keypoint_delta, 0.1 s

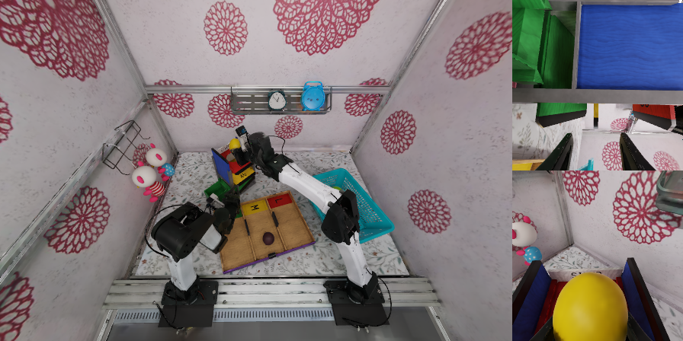R -82 517 557, -62 33 71, 75 -1 66, 53. L -91 671 436, 20 1 98, 0 -100 1, 49. Camera 800, 0 77 64, 100 0 0

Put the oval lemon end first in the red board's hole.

R488511505496490498486491496 L500500500500496500500505500
